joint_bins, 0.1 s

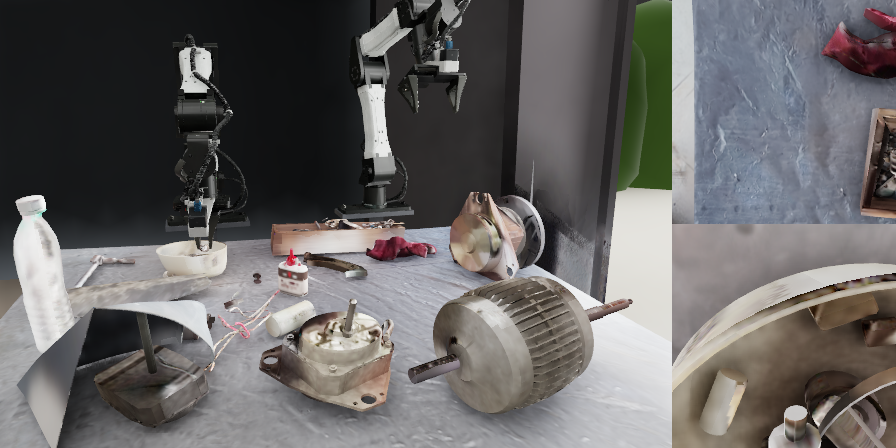R joints -3 113 84 -61 1 4, 366 -252 64, 0 -1 -100, -12 -99 1, 18. L joints 12 77 97 -85 6 12, 272 272 310, 44 -1 -90, -1 -100 1, 94. Camera 1408 -282 369, -93 26 -26, 27 96 0

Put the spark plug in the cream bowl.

128 128 128 128 128 128 0 128 128 128 128 128 128 255
